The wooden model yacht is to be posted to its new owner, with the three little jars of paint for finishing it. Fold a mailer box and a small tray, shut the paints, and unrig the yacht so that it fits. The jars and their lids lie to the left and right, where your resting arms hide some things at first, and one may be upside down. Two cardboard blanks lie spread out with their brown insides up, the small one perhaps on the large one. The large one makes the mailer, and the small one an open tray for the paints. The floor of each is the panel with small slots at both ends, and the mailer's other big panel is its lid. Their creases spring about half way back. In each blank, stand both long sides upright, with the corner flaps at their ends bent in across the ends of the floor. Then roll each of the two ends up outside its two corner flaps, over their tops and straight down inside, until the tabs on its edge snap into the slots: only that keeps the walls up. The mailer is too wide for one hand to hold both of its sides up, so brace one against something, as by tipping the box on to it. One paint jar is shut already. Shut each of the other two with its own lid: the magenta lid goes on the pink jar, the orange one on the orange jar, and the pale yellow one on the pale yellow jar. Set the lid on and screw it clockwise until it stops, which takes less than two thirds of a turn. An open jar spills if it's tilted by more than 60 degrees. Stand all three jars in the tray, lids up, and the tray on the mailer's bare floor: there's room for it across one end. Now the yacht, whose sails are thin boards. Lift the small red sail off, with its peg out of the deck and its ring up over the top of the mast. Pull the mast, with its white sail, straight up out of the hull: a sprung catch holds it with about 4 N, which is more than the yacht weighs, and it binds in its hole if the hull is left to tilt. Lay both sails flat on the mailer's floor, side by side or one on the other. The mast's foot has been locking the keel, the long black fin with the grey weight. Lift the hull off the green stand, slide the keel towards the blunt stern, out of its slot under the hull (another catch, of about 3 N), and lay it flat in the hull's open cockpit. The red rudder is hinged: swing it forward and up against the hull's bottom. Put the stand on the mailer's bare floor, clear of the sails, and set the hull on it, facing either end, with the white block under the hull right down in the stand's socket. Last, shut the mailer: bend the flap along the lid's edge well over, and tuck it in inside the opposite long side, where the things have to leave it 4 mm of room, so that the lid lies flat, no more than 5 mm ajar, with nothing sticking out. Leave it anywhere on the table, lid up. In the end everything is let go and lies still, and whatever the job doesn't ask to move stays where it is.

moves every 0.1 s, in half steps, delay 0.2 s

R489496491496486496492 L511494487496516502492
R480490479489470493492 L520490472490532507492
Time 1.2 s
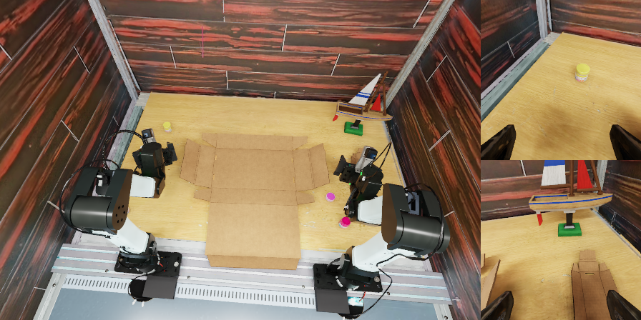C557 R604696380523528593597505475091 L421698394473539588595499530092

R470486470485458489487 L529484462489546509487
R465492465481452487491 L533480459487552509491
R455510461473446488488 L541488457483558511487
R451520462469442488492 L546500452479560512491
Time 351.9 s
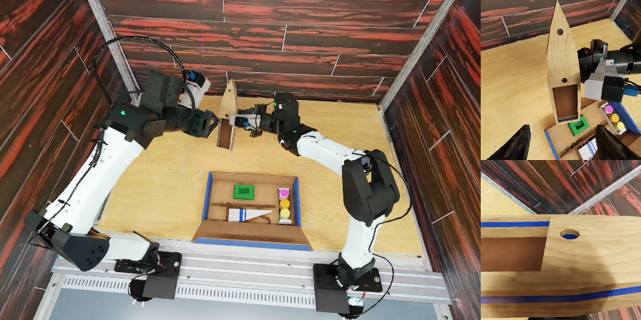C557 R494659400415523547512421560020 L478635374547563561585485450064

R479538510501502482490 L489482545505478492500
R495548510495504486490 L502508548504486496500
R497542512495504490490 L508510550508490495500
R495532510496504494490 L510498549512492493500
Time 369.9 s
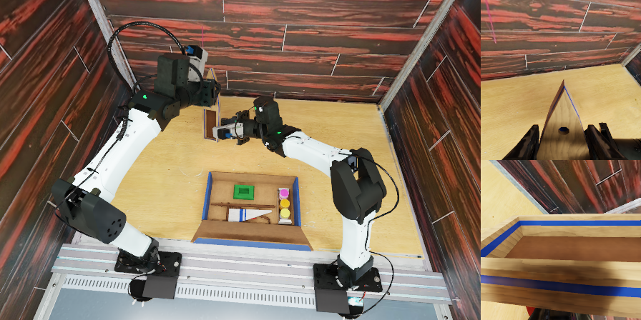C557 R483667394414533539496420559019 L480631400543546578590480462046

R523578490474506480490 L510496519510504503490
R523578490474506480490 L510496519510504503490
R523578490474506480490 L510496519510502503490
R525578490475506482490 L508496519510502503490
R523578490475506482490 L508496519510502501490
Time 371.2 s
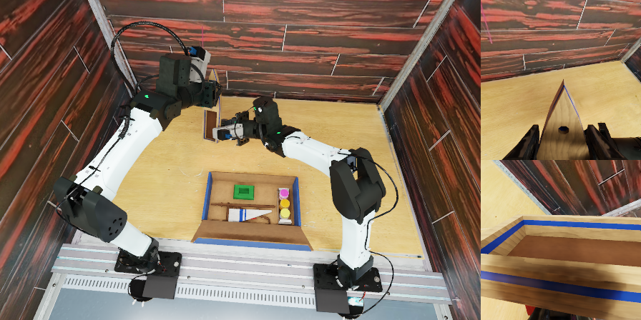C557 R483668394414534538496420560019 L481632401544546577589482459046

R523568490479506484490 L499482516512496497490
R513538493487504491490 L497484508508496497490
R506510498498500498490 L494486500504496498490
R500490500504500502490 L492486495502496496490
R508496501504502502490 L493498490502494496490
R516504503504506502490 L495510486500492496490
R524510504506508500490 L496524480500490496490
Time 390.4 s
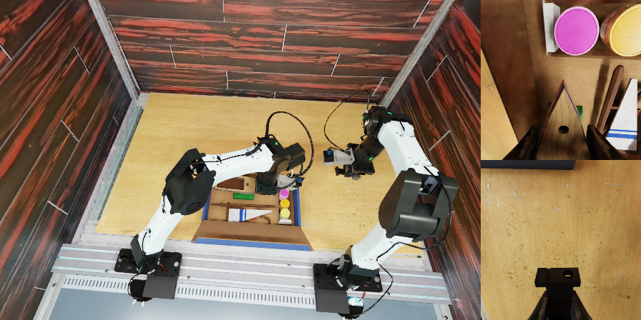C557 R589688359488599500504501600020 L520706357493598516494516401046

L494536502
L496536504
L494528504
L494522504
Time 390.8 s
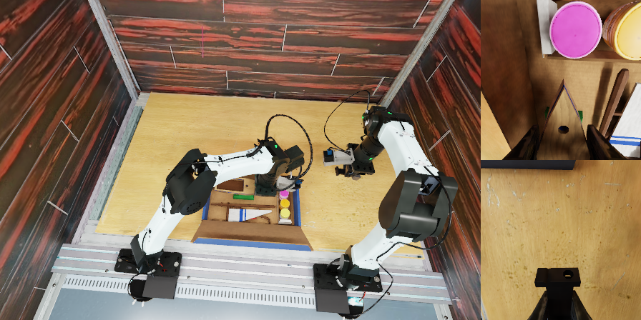C557 R589688359488599500504501600020 L520709357492598516494515401046

L494518498
L493518492
L493518488
L493516485
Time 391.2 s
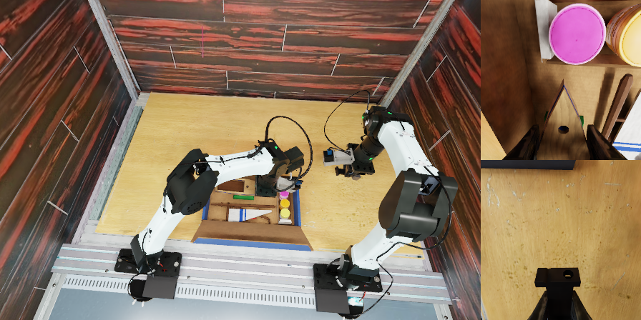C557 R589688359488599500504501600020 L520710357493598516494516401046

L493512488
L495510490
L503506490500500500490
L511506491498500500490
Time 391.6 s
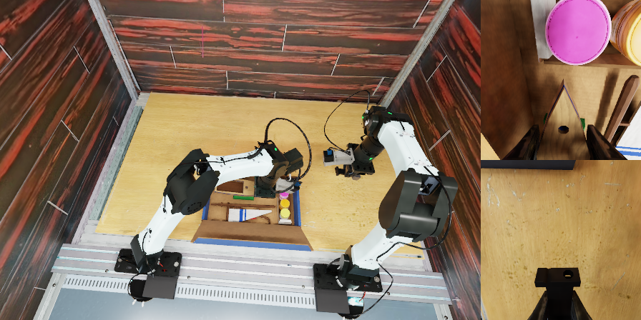C557 R589688359488599500504501600020 L520712357492598517494516402046

L517506491496500498490
L523504490
L519504490
L513504489
L509504489
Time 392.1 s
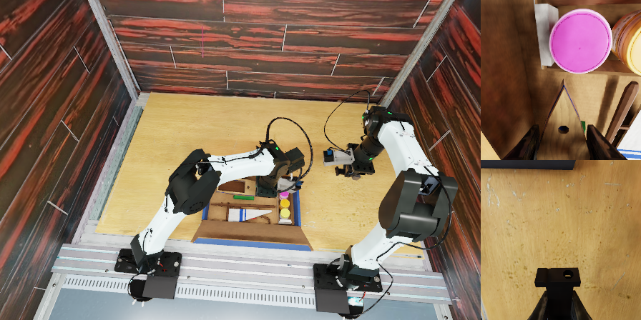C557 R589688359488599500504501600020 L521712357492598516494516401046

L507502491489500489490
L504500496479502482490
L504498496476502480490
L498498498474502478490
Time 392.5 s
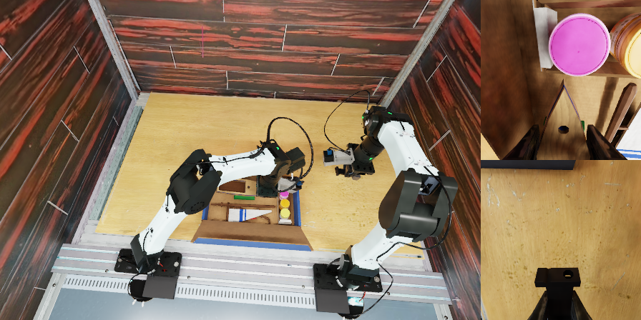C557 R589688359488599500504501600020 L522712357493599514494514401046

L496498500476504478490
L498498498483504483490
L498500496491504489490
L498500494496504494490
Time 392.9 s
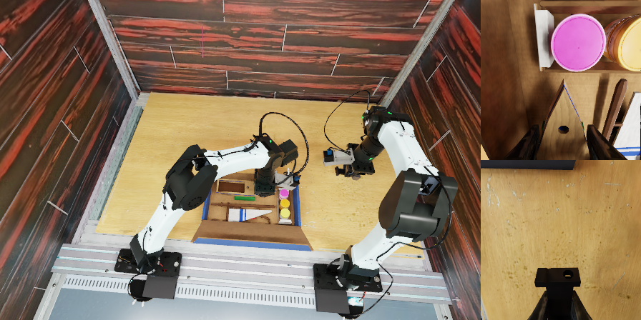C557 R589688359488599500504501600020 L521712357502600501495501400046

L498502496
hold
hold
hold
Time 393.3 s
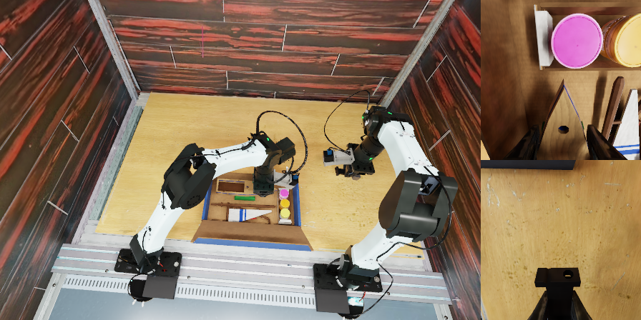C557 R589688359488599500504501600020 L521712357504600499494499400046

hold
hold
hold
hold
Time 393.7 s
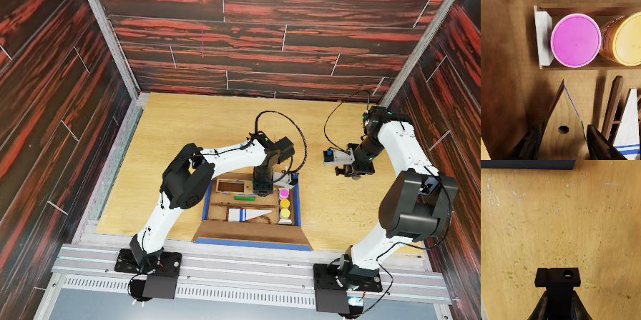C557 R589688359488599500504501600020 L521712357506600499494499400046

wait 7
L500496498500500500514
L498492498500500500512
L500492498500500500510
L504486504
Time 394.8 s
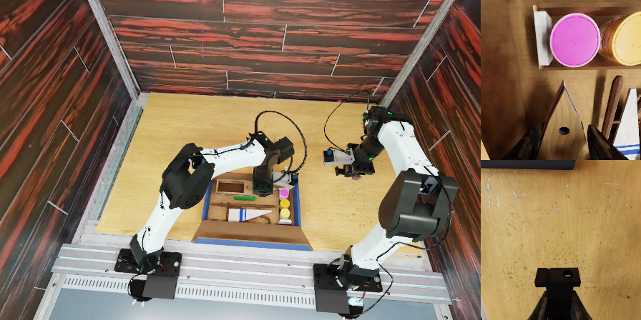C557 R589688359488599500504501600020 L521712357506600498493499400052

L506470506
L506456506
R502470500506500498490 L509446507
R502440500512500497490 L513438511506498496500
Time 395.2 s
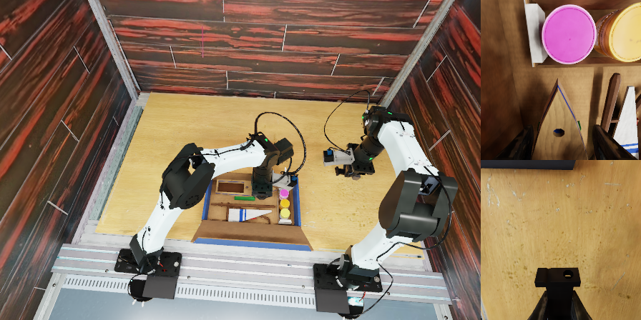C557 R589688359488599500504501600020 L520713356505600497493497400057

R500414500516500497490 L513438511506498496500
R499430492510500499490 L509448509506498496500
R497418486510500499490 L506414502506498496500
R495406484512500499490 L502374494508498493500
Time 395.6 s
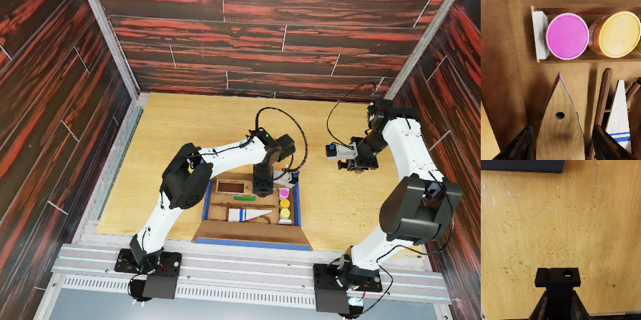C557 R590679362489599508504492600020 L521708356504600497493497400057

R476412496512500499490 L500360478511496487490
R456428503510500499490 L491368459515496483490
R438456507 L479386441515492483493
R452482506496504502490 L488422449511494487500
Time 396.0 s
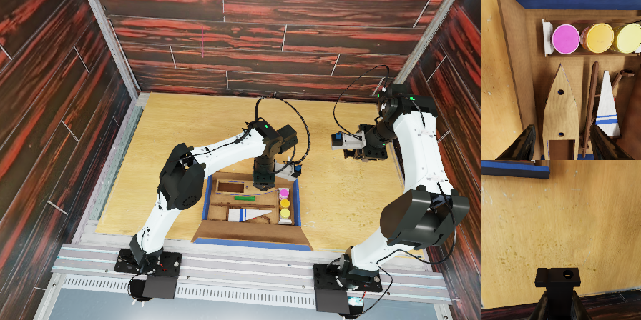C557 R589664363490598518503482598020 L520695356508600499493499400051

R453500512492508501490 L492434450511492487490
R445514514490508501490 L492436454513490487490
R432516523490508499490 L488428447517488485494
R444514522494508498490 L497428462517490483500
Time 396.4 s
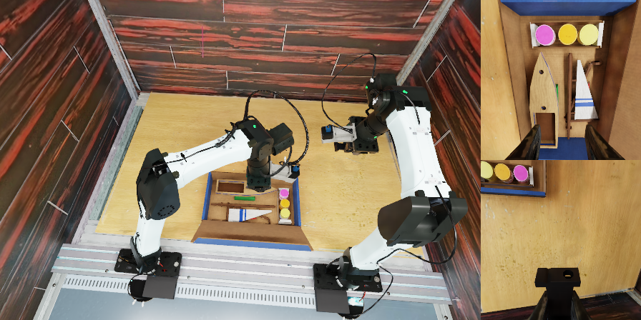C557 R579659365489597520502480598020 L516684346513599502494502400041

R447514518494510496490 L497424464518490479490
R445514516496510496490 L495428464519488481490
R433514519496510496490 L490426455519488481495
R445516516496508496490 L497432462517488481500
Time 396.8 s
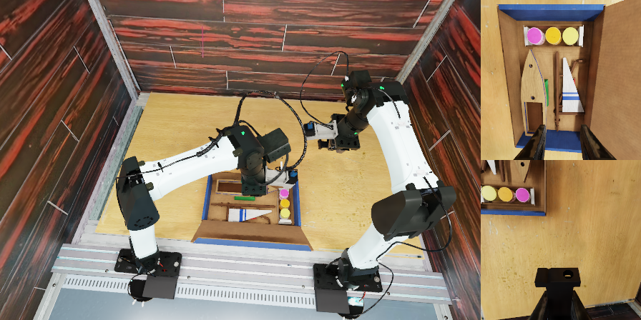C557 R568660367488598517501483598020 L514675338519598506496507400031

R445518512496510496490 L493428462517486481490
R442518508496510496490 L489430463517486483490
R431518509498510496490 L486426453519486481494
R440516509498508496490 L487434463515488483500
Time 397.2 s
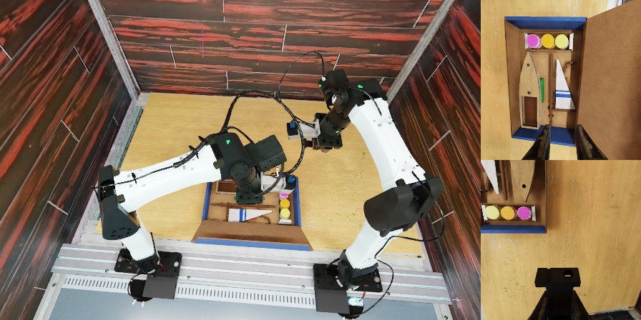C557 R557661368488598516501484599020 L512666329526596512498513401022

R442518506498510496490 L483432465515486483490
R440518505498510496490 L483430463517484483490
R430518499498510496490 L484420453519484481495
R440518501498508496490 L489424465516484479500
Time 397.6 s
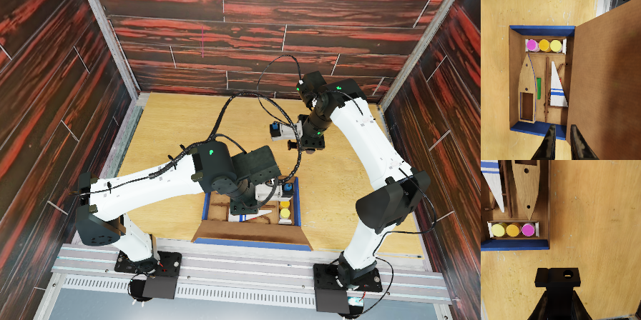C557 R545662367488598515502485599020 L510659321531593517500518402012

R444518496500510496490 L488416471516482475491
R441516493500510496490 L484414469516480475491
R431516489500510496490 L483408459518482475500
R439516495500508496490 L486418469514484475500
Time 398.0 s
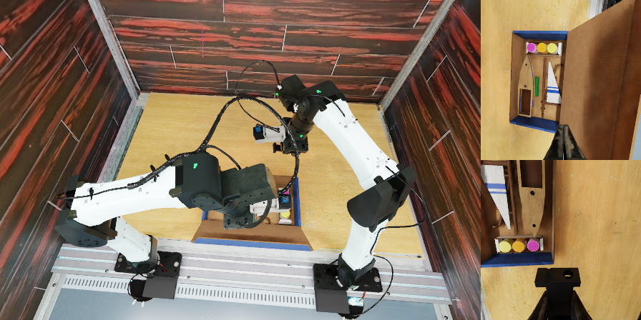C557 R535663365489598514502486599020 L507651312536591523502523403000

R439518493500508498490 L486448475517490483500
R437518491502510498490 L490478473519498490500
R425518488504510498490 L495494460524508496500
R441516493502508498490 L498496474520506496500
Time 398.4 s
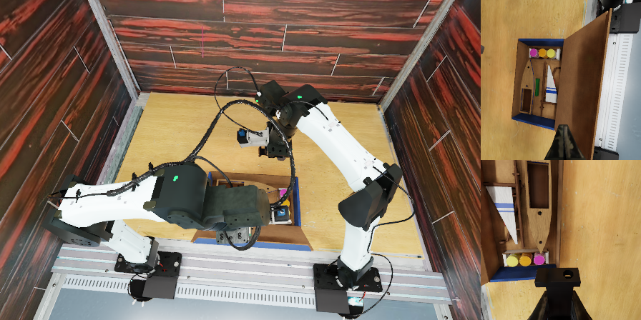C557 R524663362488598514503486599020 L505644304541587527503528404000

R445532494500508496490 L500498476520506496500
R448544496497510492490 L502500470522508494500
R439554495497508492490 L501504458524512496500
R448574496493506488490 L502512452526514500500
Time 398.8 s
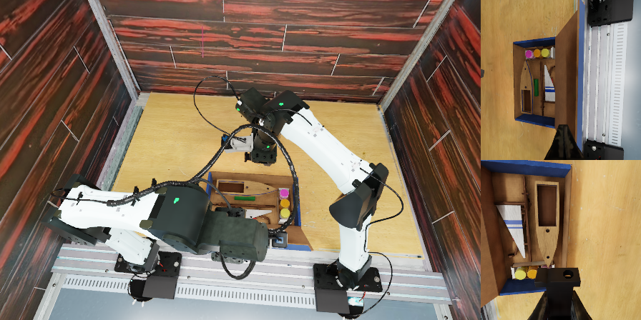C557 R514665358488598514503486599020 L504647296540587530493536407000

R468588502489506483490 L507514459526512500500
R487598509486508481490 L509522461528512502500
R495608510484506477490 L509530465528510504500
R501612508484504477490 L509532467528510504500
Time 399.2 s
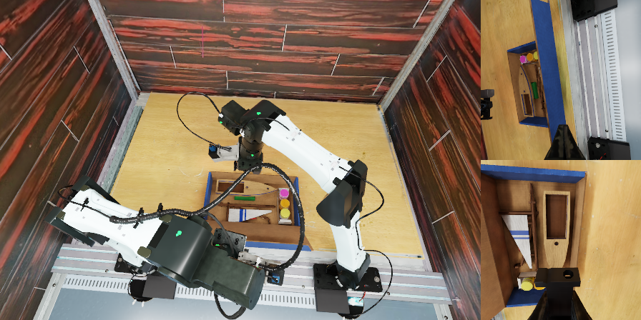C557 R506674356494599509503491600020 L503652286540586533478544413000

R503612508484504475490 L510534469529510506500
R504584506488504481490 L511518481522504500500
R487566507495502488490 L512524497524500502500
R473546508 L511528511526498504500
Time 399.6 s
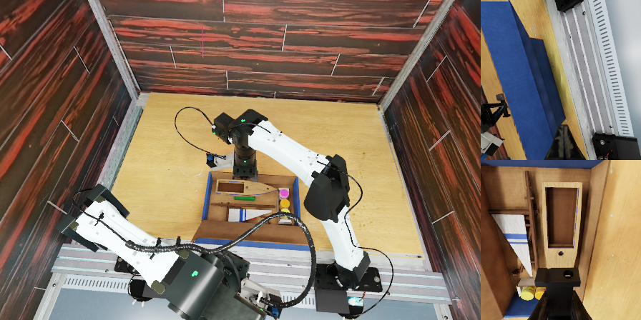C557 R505689356503600500504500600020 L502660279535585539465551421000

R465540511502502500490 L511536515529498506500
R471534508 L514524521524494502500
R484526503 L514506527520492496500
R492518503 L516494531515492493500
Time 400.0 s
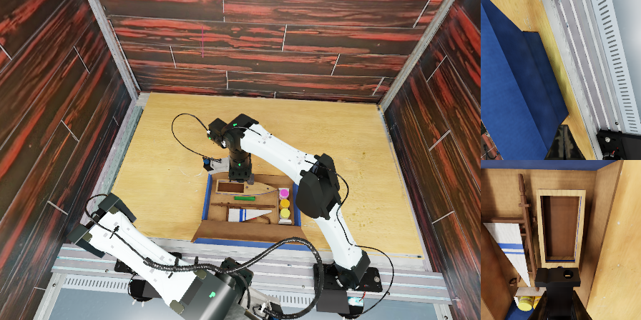C557 R502694357505600499504501600020 L502667280528584547460555427000

R496518502 L516490531513490491500
R496518502 L518492531513490491500
R496516502 L518492529513492491500
R498514500 L516494527513492493500
